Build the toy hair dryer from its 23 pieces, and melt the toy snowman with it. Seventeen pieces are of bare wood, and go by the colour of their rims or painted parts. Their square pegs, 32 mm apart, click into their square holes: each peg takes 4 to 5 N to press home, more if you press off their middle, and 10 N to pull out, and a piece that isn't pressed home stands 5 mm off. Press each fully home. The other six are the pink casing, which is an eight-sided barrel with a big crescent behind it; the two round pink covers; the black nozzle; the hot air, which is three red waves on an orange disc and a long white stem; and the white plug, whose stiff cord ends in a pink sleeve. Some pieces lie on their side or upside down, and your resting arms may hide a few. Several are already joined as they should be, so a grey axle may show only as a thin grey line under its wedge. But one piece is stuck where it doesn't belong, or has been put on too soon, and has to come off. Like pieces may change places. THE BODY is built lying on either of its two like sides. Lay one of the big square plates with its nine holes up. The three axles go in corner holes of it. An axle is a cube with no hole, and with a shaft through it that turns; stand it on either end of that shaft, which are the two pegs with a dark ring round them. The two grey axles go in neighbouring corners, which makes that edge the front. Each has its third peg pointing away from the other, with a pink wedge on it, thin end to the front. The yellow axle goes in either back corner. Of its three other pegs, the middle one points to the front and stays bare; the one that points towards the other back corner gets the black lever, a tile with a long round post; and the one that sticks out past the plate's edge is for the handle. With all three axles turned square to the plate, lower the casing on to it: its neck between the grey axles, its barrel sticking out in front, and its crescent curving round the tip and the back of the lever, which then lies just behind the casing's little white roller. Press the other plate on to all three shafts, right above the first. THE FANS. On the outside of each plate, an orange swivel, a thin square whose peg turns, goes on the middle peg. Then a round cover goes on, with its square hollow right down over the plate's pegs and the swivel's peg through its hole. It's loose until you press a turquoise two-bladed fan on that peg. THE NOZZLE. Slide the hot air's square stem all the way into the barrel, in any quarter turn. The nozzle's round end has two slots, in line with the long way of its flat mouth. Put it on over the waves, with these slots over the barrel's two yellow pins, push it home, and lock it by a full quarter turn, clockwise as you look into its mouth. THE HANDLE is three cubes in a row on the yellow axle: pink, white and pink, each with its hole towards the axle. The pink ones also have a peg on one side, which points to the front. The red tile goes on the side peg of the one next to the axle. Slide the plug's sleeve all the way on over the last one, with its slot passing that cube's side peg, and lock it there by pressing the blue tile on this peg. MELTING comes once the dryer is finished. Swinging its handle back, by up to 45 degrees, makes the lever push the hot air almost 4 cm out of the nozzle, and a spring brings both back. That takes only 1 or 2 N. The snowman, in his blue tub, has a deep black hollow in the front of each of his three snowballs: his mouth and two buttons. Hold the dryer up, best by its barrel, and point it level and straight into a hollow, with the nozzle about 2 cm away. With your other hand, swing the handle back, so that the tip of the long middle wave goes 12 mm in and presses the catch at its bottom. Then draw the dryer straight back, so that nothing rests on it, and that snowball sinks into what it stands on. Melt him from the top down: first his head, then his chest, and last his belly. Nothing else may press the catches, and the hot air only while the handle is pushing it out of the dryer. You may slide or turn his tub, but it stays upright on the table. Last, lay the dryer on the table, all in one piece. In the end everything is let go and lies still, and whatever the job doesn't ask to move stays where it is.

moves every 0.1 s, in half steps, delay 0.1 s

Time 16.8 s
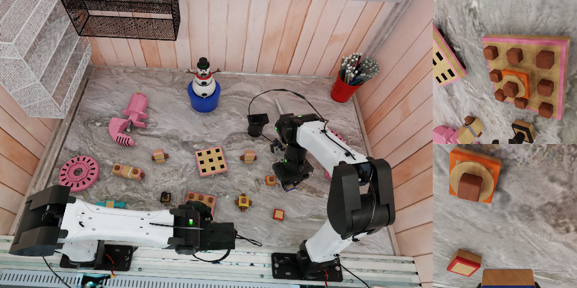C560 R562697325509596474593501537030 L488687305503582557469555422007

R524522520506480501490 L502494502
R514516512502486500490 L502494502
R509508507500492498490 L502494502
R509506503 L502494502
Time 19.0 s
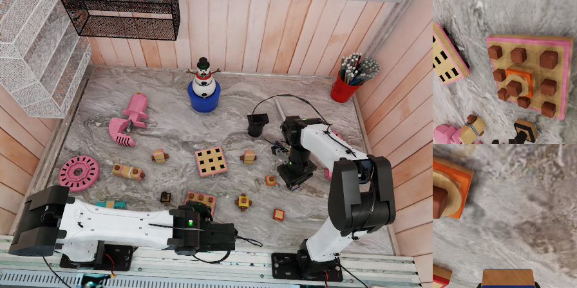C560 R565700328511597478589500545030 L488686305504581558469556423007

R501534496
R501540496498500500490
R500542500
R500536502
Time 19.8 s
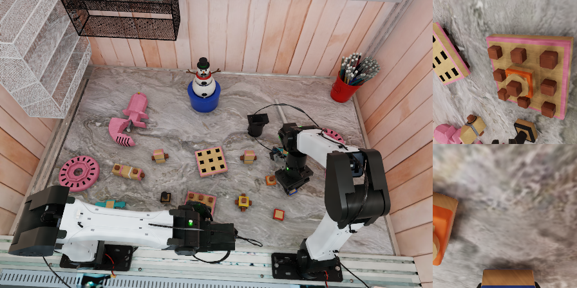C560 R565709327511596476589501545030 L488686305504581558469556423007

R498508500
R498508500
R500508500
R498508500
R498508500
R500508500
R498508500
R498508500
R498508500
R498508502
R498508500
R498508500
R498504500 L497500505499494496540
R498500500 L492498512499488492540
R498500500500500500520 L480496526499470480540
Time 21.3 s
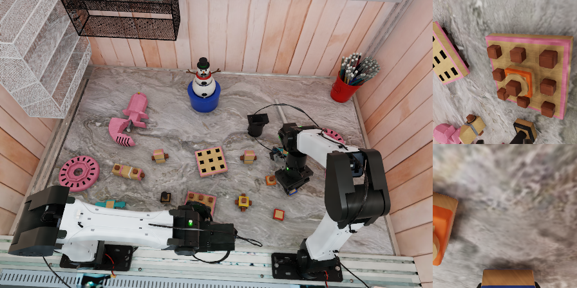C560 R565709327511596476589501545030 L488687305503581558471556423046

R498500500500500500520 L472494537497454468520
R498494502502500500514 L461494555498430454510
R499486504506500501500 L458492564498416443500
R498470511514500502500 L455494569499408437500
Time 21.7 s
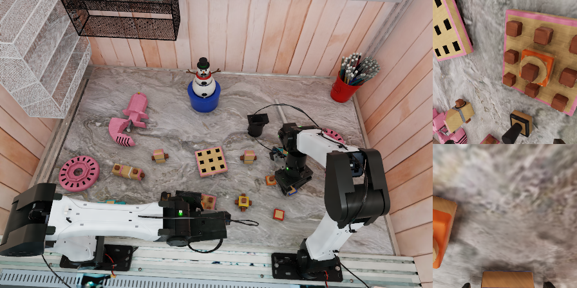C560 R565709327511596476589501545049 L480685312500581558503558419065

R497454517523500502500 L455492571501404433500
R497444519527500503500 L457492570504404430500
R497444517527500503500 L459494568506404428500
R498460511514500502500 L459494570508404428500
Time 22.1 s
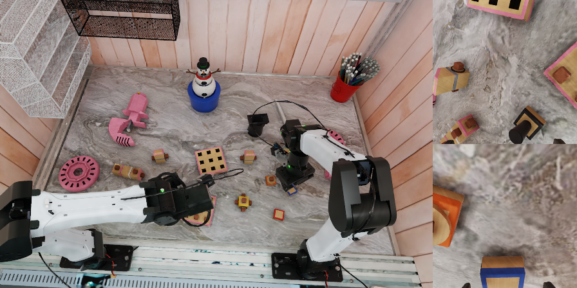C560 R565704330510598485589497545049 L471684322496580559551553432065

R497472505506500501500 L459494570508404428500
R494468501490500500500 L462492572512406427500
R490456502479500498500 L462494572512408427500
R488454502477500498500 L467494565513416433500
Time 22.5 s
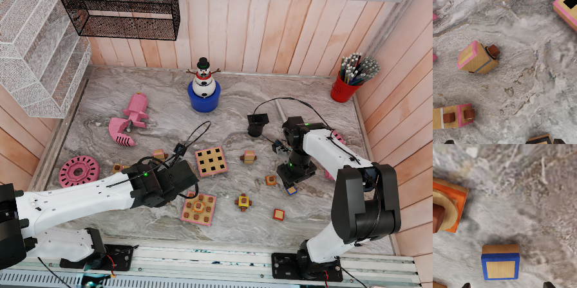C560 R565699332510598486589497545049 L461683335490579561593530477065

R492462489475500498500 L474494559513426437500
R494474477479500498500 L486502549512446449500
R494482479486500498500 L493510544510460462500
R493486483492500499500 L502516536506478475500
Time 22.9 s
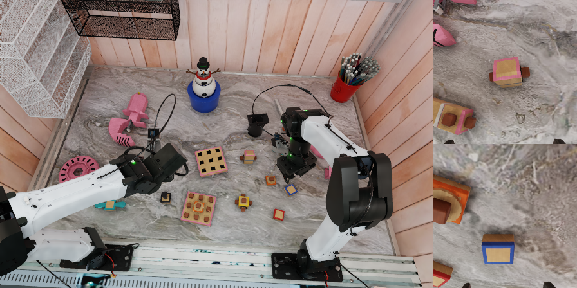C560 R564696332511597478589500545049 L455683342488577562599507510065

R494488489 L510520533503488483500
R493488493 L512520524500496490500
R493490495 L513516518499500492500
R493490495 L510510512499500494500
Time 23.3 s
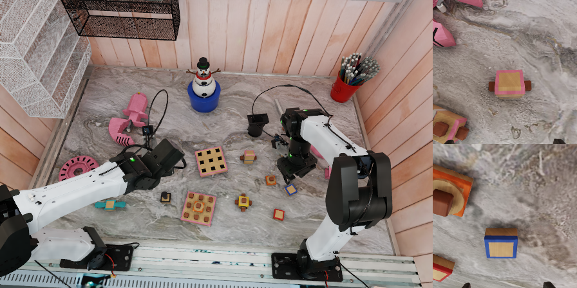C560 R564695331511596476589501545049 L455684345489577563599502515065

R493490495 L510508510
R493490495 L508508509
R493490495 L508510509
R493490497 L508508509
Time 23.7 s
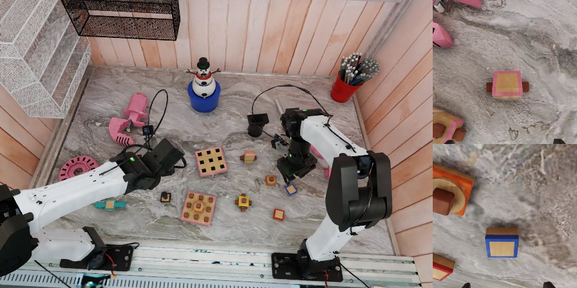C560 R564695331512596476589501545049 L455684345489577563599501516065

R496492499 L508508509
R496494501 L508510509
R498496500 L508510509
R498496500 L508510509
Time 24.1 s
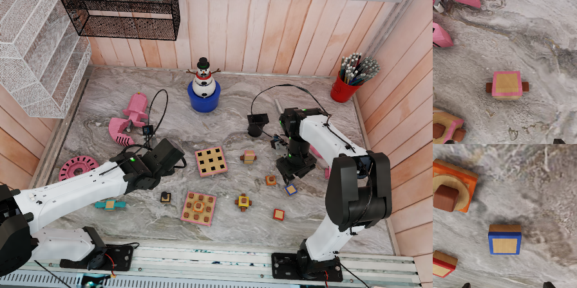C560 R564695331512596475589501545049 L455684345489577563599501516065

R498496502 L507510507
R498496502 L507510507
R498496502 L505508507
R498496502 L505506505
R498496502 L503506506
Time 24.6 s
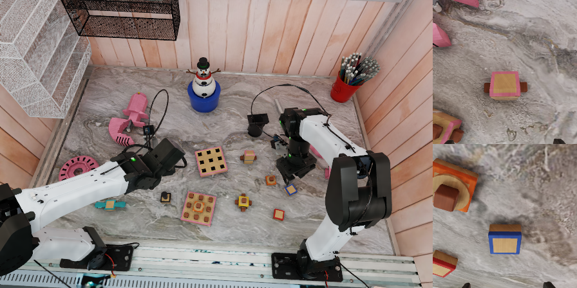C560 R564695331512596475589501545049 L456685346489577563599501516065

R498496500 L503506506
L503506506
L503506506
L505506505
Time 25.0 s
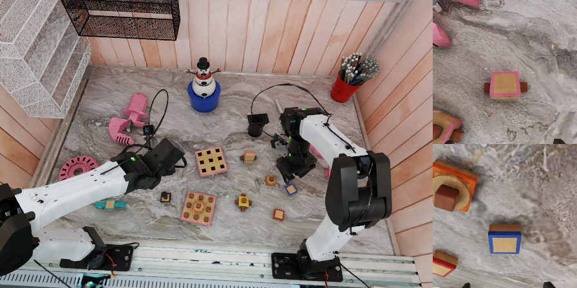C560 R564694331512596475589501545049 L456685346490577563599500516065

L505506503
L505504503
hold
hold
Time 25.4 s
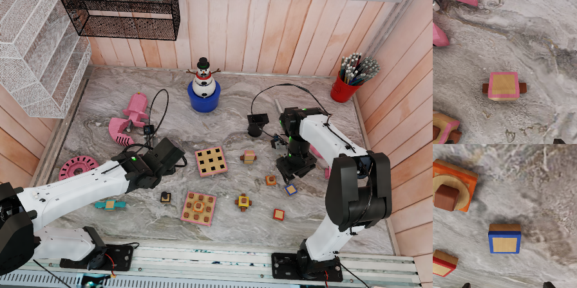C560 R564694331512596475589501545049 L456685346490577563599500516065

hold
L497518517
L493532530
L492546538
L499546541
L506542544
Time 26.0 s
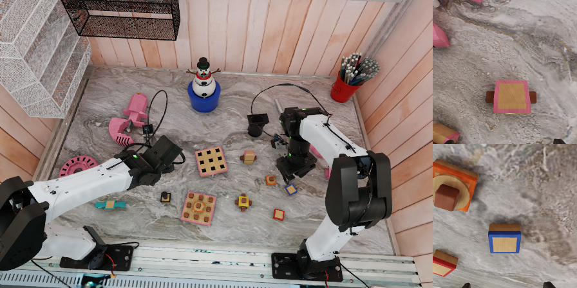C560 R564694331512596475589500545049 L453691350488578561598501518065

L508538545506504497500
L506538548506504497500
L506538548506504497500
L508522535506504497500
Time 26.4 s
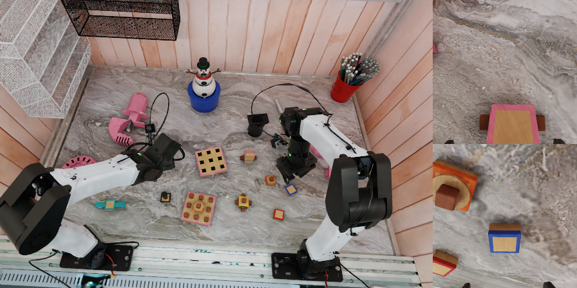C560 R564694331512596476589500545049 L452700357487578561598502519065

L510506521506506497500
L512494510504506497500
L509494507
L505496503
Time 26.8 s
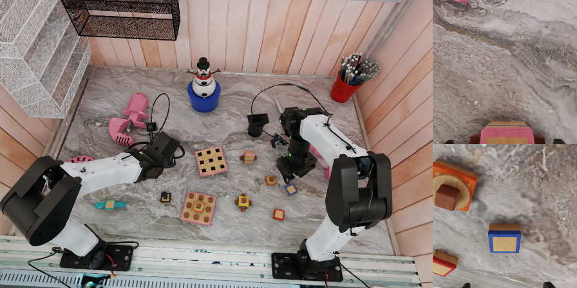C560 R564694331512596476589500545049 L453702359489578562599501517065

L505496503
L505496503
L505496503
L505496503
L503496504
L503496504
L503496504
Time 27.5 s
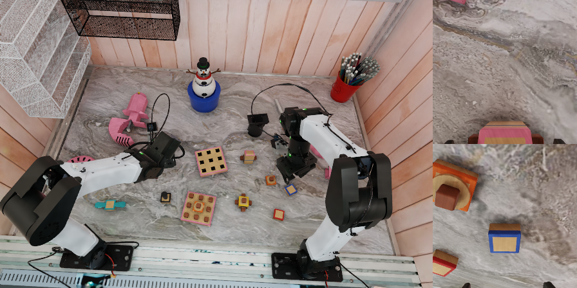C560 R564694331512596476589500545049 L453702359489578562599501516065

L503496504
L502496502
L502496502
L503496504
L503496504
L503496504
L502496502
L502496502502500498460
L503496504502500498460
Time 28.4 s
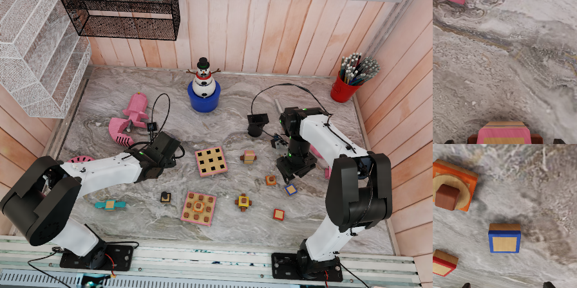C560 R564694331512596476589500545049 L453702359489578562599501516047

L502496502502500498473
L500496502502500500489
L500496502502500500489
L500496502502500500489
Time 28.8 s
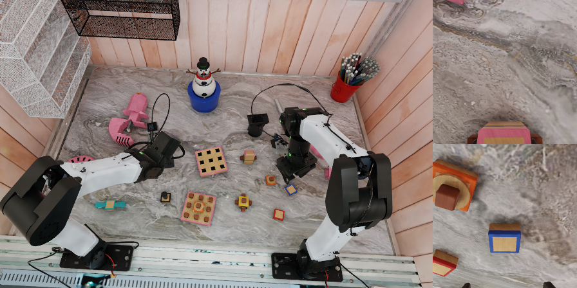C560 R564694331512596476589500545049 L454702359490577562599500516030

L500496502
L500496502
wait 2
R492496503501508504509 L500486500
R485490507501514506509 L500474500
R465474518501534516500 L502446500
R444458530502550524500 L506416499504498497490
R418442545498574537500 L530402495512496490490
